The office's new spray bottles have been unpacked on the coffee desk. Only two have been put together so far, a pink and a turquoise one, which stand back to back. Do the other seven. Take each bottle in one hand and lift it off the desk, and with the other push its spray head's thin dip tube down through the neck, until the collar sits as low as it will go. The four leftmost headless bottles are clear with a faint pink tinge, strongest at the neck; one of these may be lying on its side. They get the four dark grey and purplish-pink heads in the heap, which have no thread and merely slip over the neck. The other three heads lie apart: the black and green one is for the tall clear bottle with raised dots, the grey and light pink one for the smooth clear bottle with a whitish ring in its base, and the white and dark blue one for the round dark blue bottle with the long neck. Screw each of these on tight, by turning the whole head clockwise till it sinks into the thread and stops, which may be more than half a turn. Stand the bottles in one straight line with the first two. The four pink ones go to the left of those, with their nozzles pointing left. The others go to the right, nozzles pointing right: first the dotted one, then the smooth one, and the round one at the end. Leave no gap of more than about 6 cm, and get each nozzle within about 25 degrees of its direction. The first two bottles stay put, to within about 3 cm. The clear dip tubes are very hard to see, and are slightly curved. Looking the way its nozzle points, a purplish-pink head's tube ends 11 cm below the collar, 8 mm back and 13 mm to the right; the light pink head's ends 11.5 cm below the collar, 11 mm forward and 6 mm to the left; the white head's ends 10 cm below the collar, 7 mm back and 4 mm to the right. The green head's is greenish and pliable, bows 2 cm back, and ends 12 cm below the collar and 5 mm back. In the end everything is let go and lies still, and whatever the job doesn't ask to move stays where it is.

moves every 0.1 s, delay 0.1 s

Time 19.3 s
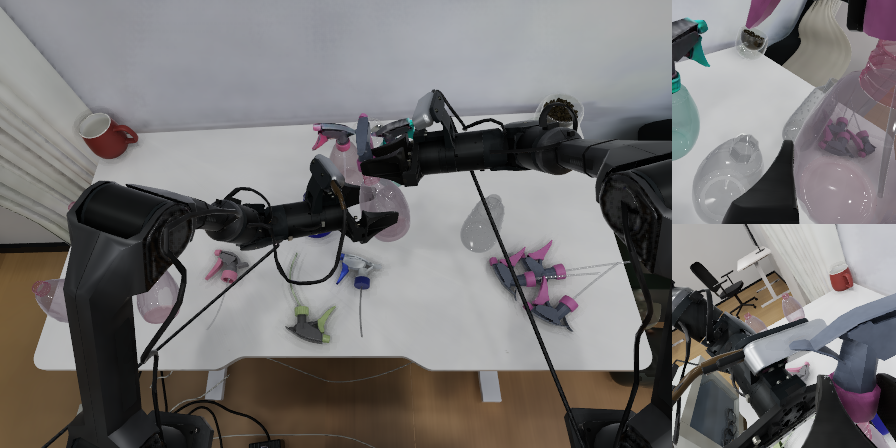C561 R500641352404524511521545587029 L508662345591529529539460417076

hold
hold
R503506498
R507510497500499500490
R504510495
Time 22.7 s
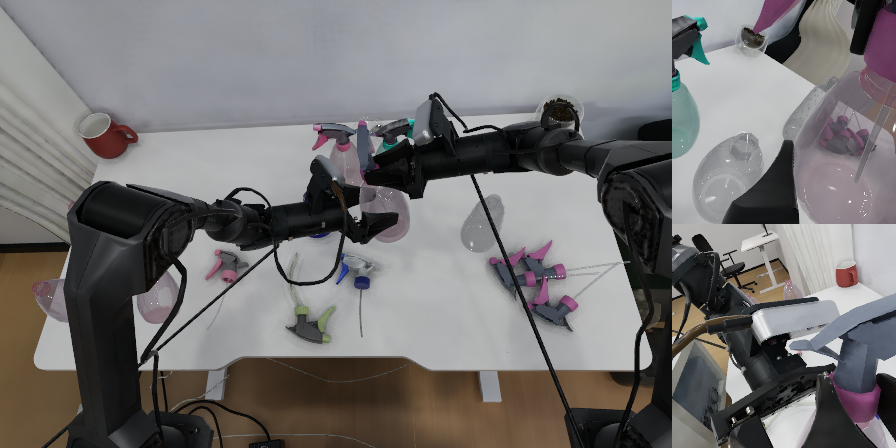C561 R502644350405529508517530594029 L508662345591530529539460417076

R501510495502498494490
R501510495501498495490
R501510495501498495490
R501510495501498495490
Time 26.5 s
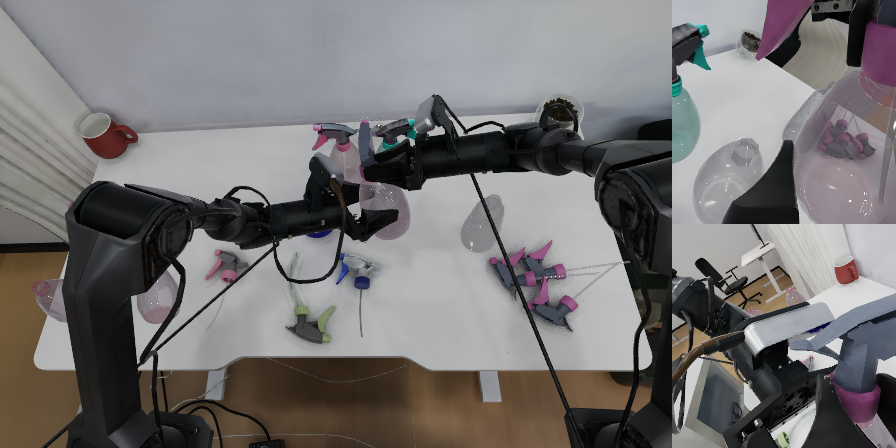C561 R501643351404525508519547586029 L508661346591528529539460417076

R500494503 L500505497
R500495503 L500505497
R500495503 L500505497
R500495502 L500505498
R500496502 L500505498
R500496502 L500504498
R500496502 L500504498
R499497501 L499504499
R499498500 L500504499
R498498497 L500504499
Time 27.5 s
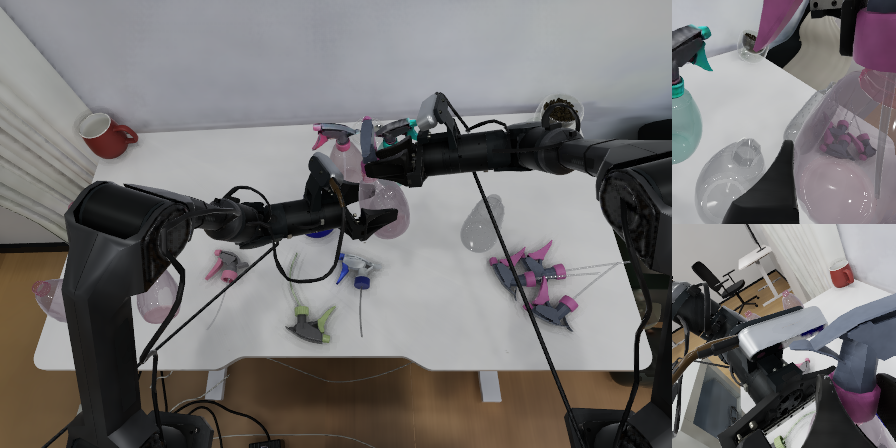C561 R502643352404525510521547586029 L508661346591528530539460417076

R498498497 L500503498
R498499497 L500503499
R498499497 L500503499
R498499497 L500503499
R498499497 L500502499
R499499498
R499499498
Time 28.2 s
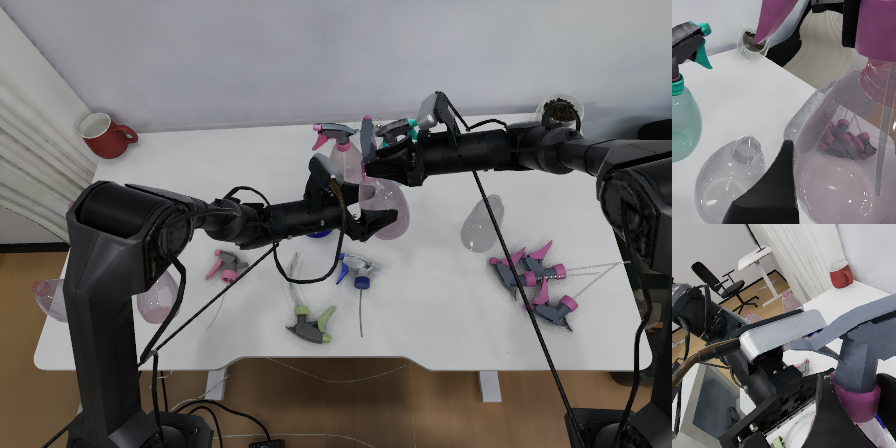C561 R502642352404525510521546586029 L508661346591529529539460417076

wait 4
R500503498500499500490
R500506497500498500490
R498506494
R496507492
R495508491
R495508490
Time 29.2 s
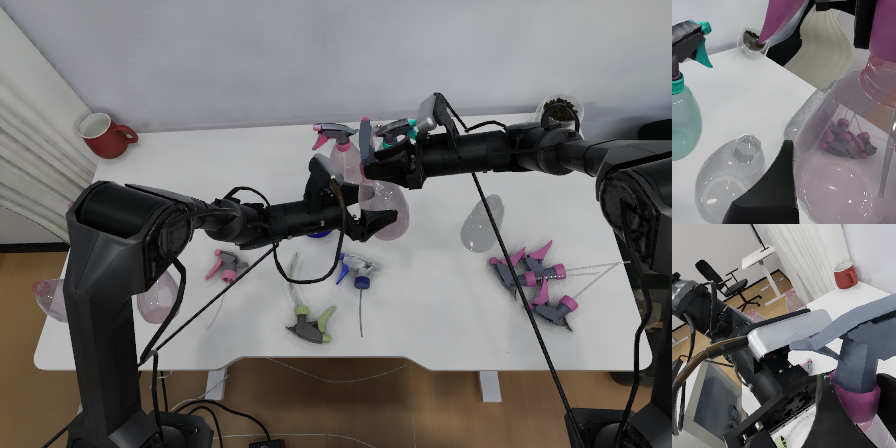C561 R501642351403524508519545587029 L508661346591529529539460417076

R497506493
R497506494 L500498502
R499505493 L500498502
R501505492 L500498502
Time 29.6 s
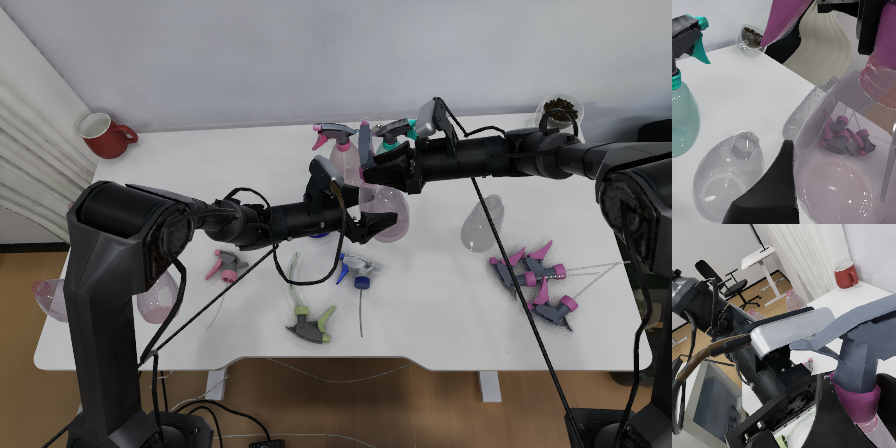C561 R501643350403524509519545587029 L508662345591530529539460417075

R502504492 L500498502
R503504492 L499498503
R502504492 L499498503
R501504493 L499498503
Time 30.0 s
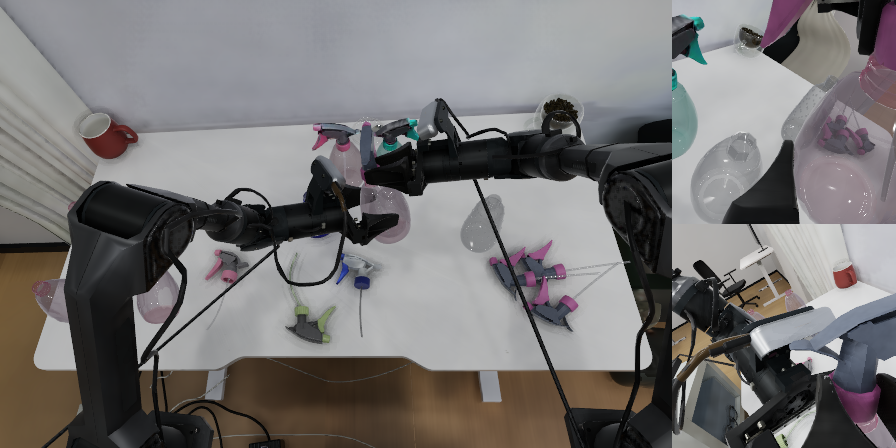C561 R502643349403524510520545587029 L508662345591530528538460417075

R499505495 L499498503
R496506497 L499498503
R494507498 L499498503
R492508499 L499498503
R491510500 L499499502
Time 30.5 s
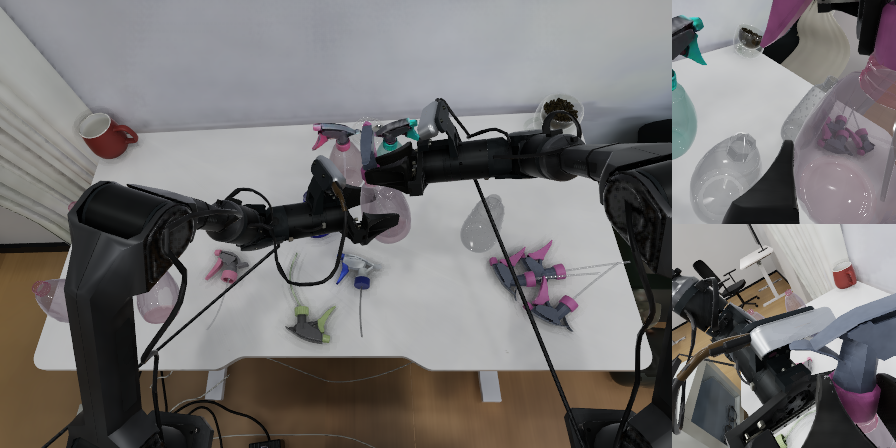C561 R502643349403524510520544587029 L508662345591530528538460417075

R490511500
R492511499
R493511497497499500490 L502499499
R497510495499498498490 L502499499
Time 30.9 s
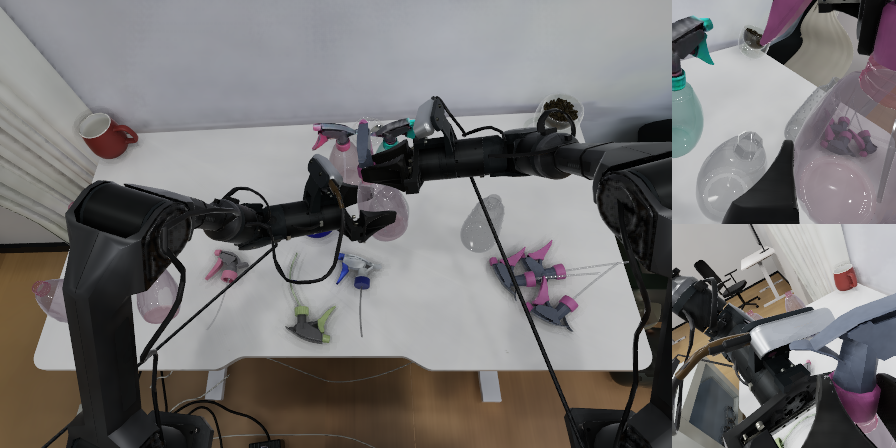C561 R500643350403523510519544588029 L507662346591530529540460418075

R500509493501498497490 L502499498
R502508491502497496490 L502499498
R503508491502497495490 L502499498
R503509492506494492490 L502499499
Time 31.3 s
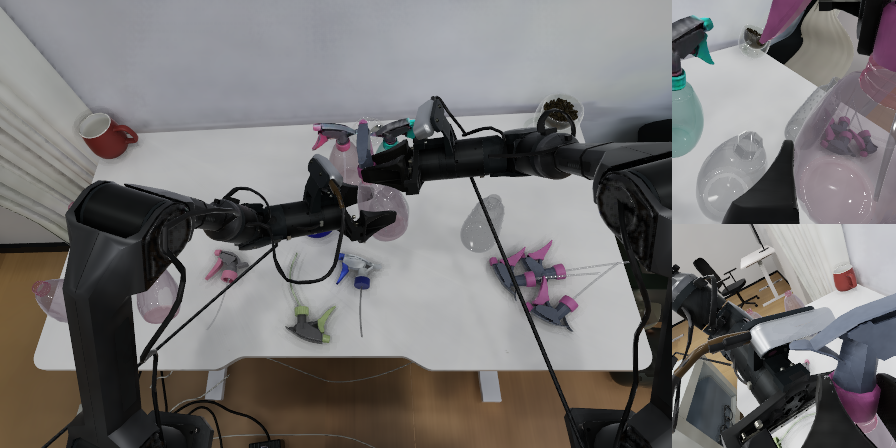C561 R501643350403524510519541589029 L507662346591530529540460418075

R502510494510492490490
R502511495510492490490
R502513497509494491490
R501513497505496494490
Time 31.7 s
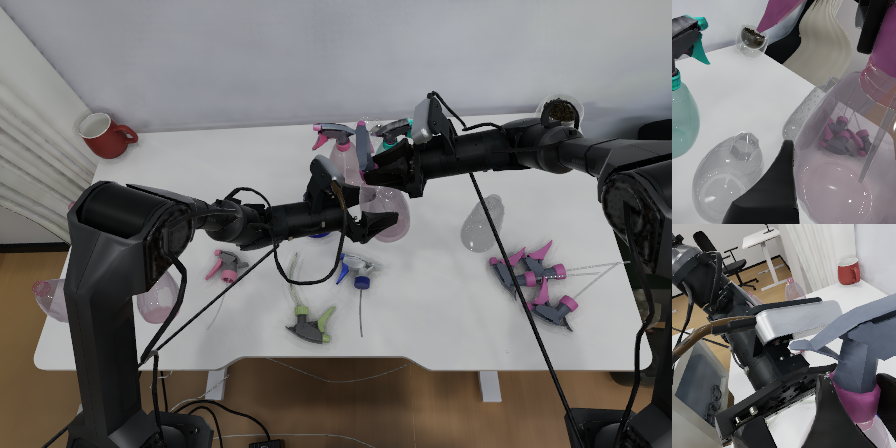C561 R501643349405531506516531594029 L508662345591530529539460417075

R501512497502498496490
R501511498500499496490
R501511498499500497490
R501512498498500497490
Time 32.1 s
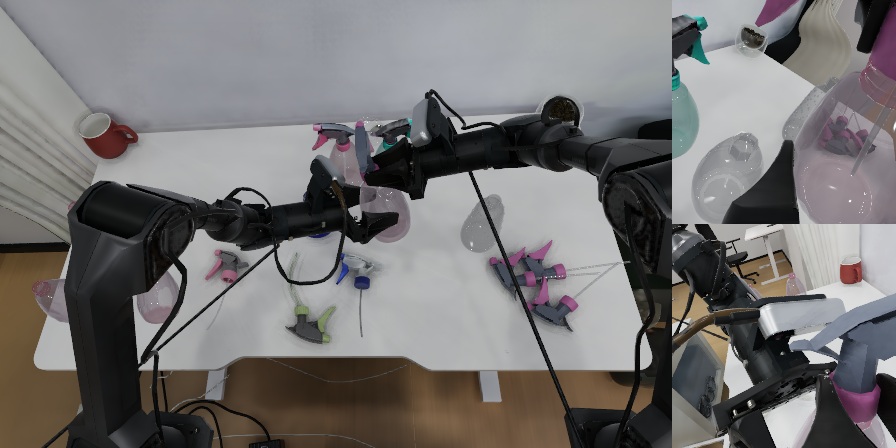C561 R502644349406533505514526595029 L508662345591530529539460417075

R500511498498500497490
R500511498498500497490
R500509498498500497490
R501508498 L500498500
R501507499 L500497500
R500506499 L500497500
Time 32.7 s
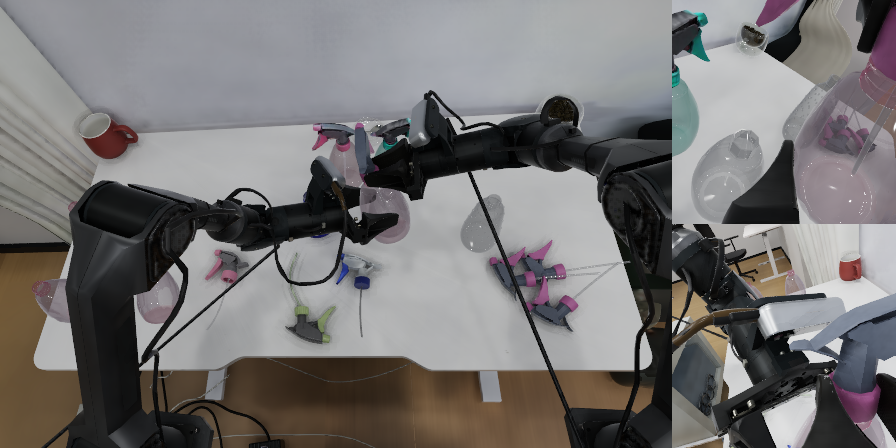C561 R502644349406534505515527595029 L508663345591530528539459417075

R500506499 L500497500
R501505499 L500497500
R501505499 L500497500
R500504499 L500497500
R501504499 L500497500
R501503499 L500497500
R501503500 L500497501
R501503500 L500497501
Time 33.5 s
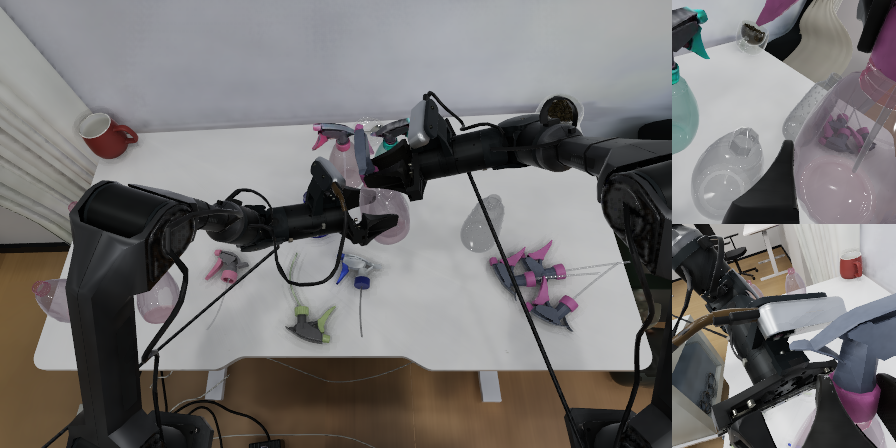C561 R501645349406534505515527595029 L508663345591531528539459418075

R501502500 L500497501
R501502500 L500497501
R501502500 L500497501
L500497501
L500497501
L500497501
L500497501
R499498502 L500497501
R498494503 L500498501
R497489506498500501490 L500498500
R496484508497501502490 L500498500
R498485509491505506490
R499487510486508510490 L502501499
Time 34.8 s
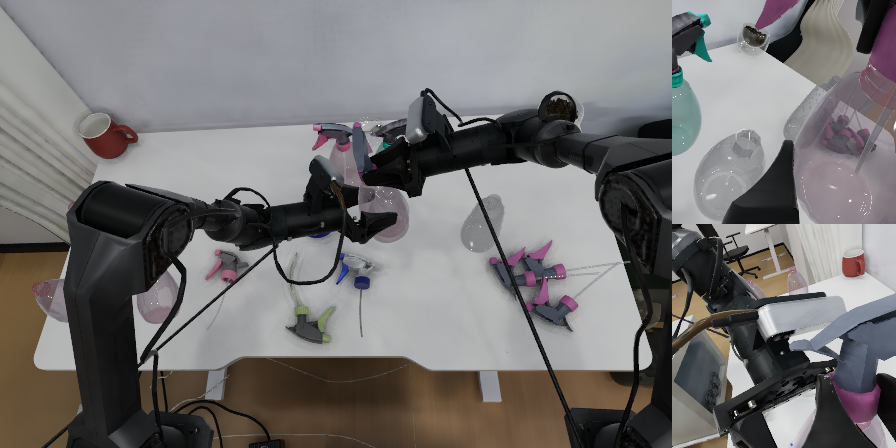C561 R501644350406535503514530594029 L508662345591530529540459418075

R500488509486508511490 L502502498
R500488508487508511490 L502502498
R501489507492506508490 L502502498
R501489506496504506490 L502501498
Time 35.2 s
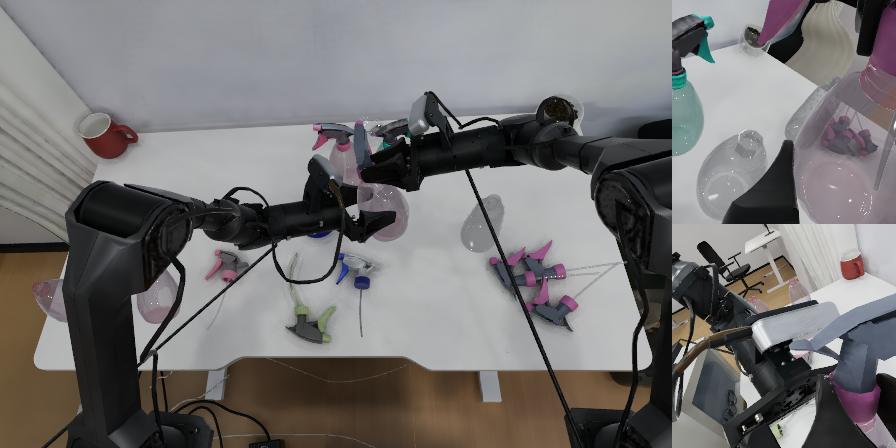C561 R500643350404528504517543589029 L507662346591530529540459418075

R501490506498503504490 L502501498
R501490506499503504490 L502501498
R501490506499503503490 L501501499
R501490506499503503490 L501501499
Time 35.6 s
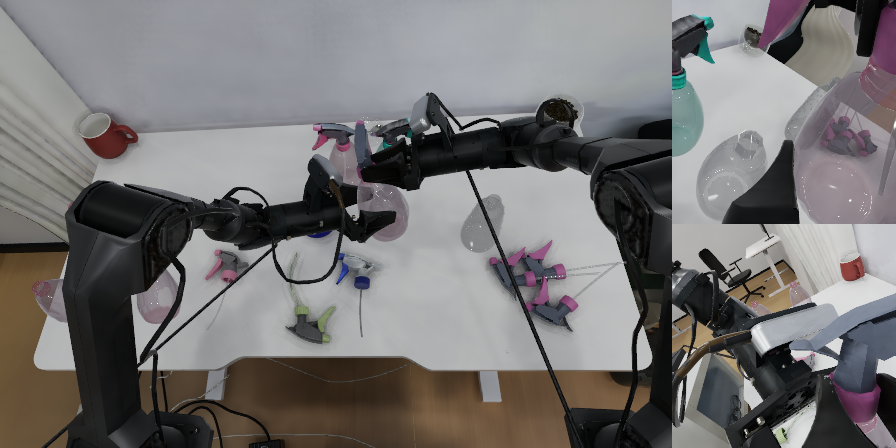C561 R500643350404527505517545588029 L507662346591530529540459418075

R501491505499503503490 L501502499
R501490505501502503490 L500505499
R501491504502501502490 L500505498
R501491504 L500505498
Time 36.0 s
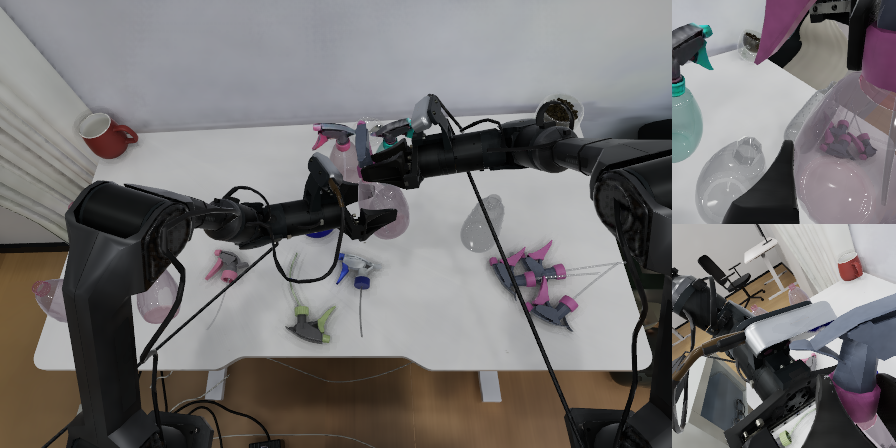C561 R500643351404526506518548586029 L508661346591528530539460417075

R500492503 L499505498
R500493503 L499505498
R500493503 L499505498
R500494503 L499505498
R500494503 L499505498
R500494502 L499504498
R500495502 L500504498
R500496502 L500504498
R500496501 L499504498
R500497501 L499504498
R500498499 L499504499
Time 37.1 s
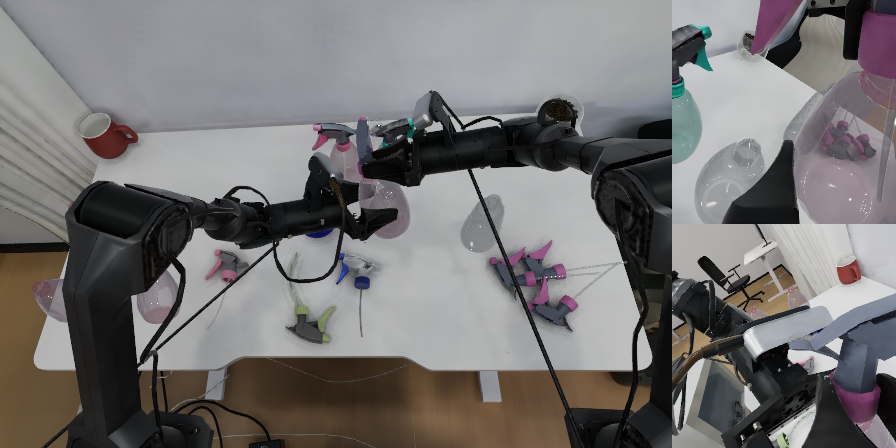C561 R501642352403525507518547587029 L508661346591528529539460417075

R498500497 L498503501
R498501496 L497503501
R498501496 L498503501
R498501497 L498503501
R498501497 L498502502
R499501497 L498502502
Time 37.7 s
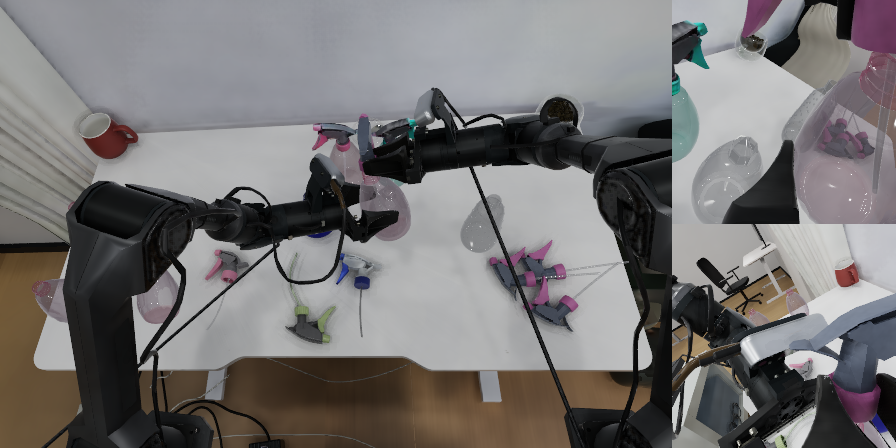C561 R501642352403525507518546587029 L508661345591529529539460417075

R500501498 L498501501
R499501498
hold
hold
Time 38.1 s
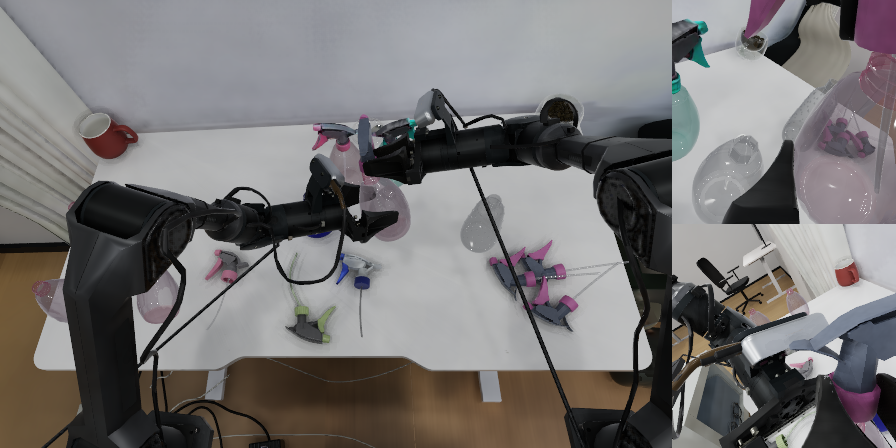C561 R501642352403525507518547587029 L508661345591529529539460417075

R501503497
R504506495500498501490
R502506493
R499504492
R497504491
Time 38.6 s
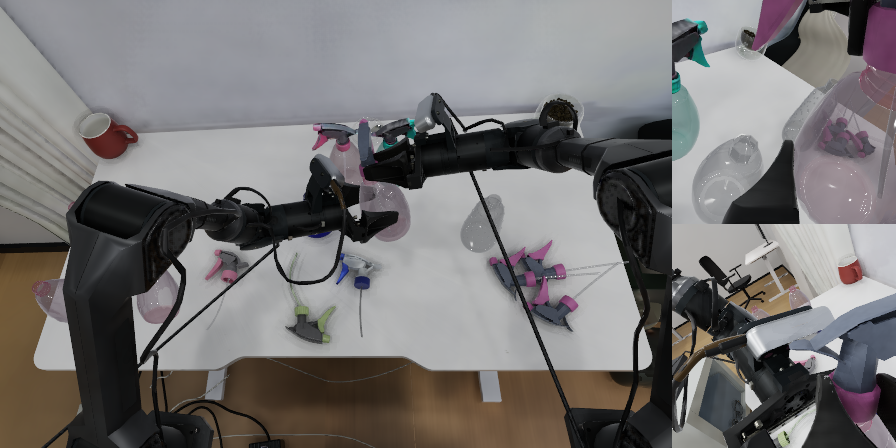C561 R501643350403525506517547587029 L508661345591529529539460417075

R496502491
R496502492
R497502493
R496503495
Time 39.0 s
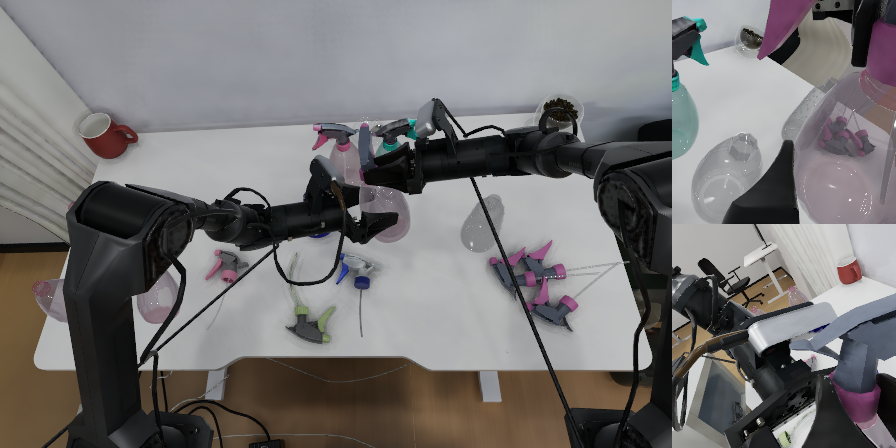C561 R501644349403524507518547587029 L508662345591529529539460417075

R494505496
R493505497
R492506498
R493506498
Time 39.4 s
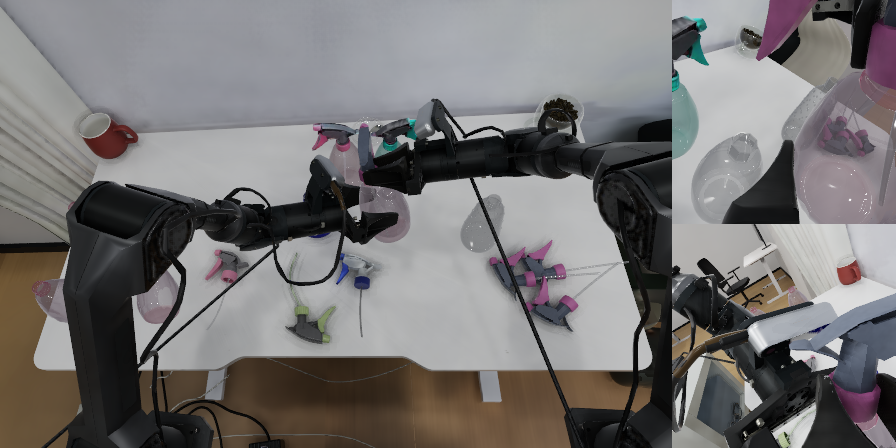C561 R501644349403524507518546587029 L508662345591529529539460417075

R494506497
R497505495
R499503494
R501503492
R503502491
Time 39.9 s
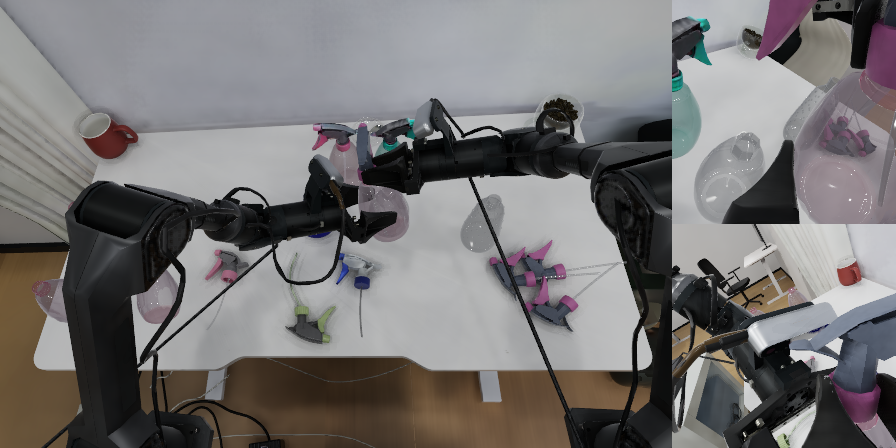C561 R501644350403524508518546587029 L508662345591530529539460417075

R505501490
R506500489
R504500491
R503501492 L499499503
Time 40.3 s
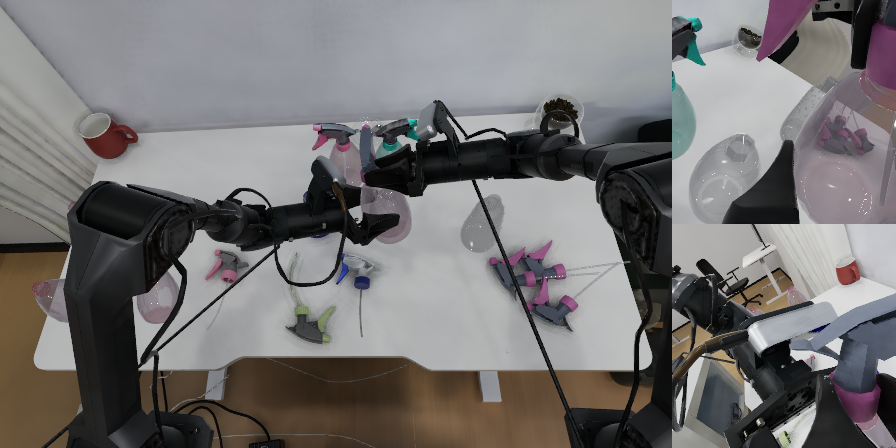C561 R502644349403524508519546587029 L509662344591529528538460416075

R499503494502496499490 L498500503
R497504495503495498490 L498500503
R495505497505495497490 L498500503
R495506498504495496490 L498500503
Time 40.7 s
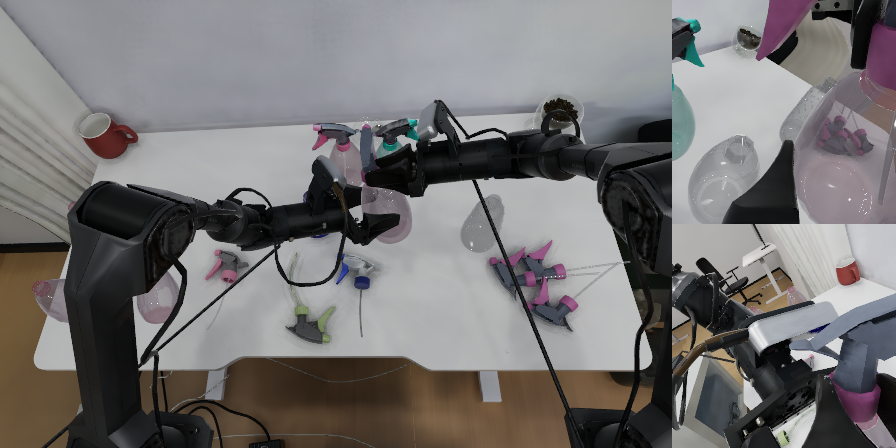C561 R502644349403525508519545588029 L509661344592529528538461416075

R497507497508493494490 L498501501
R499509495512491491490
R501510495512491491490
R502510495510492492490
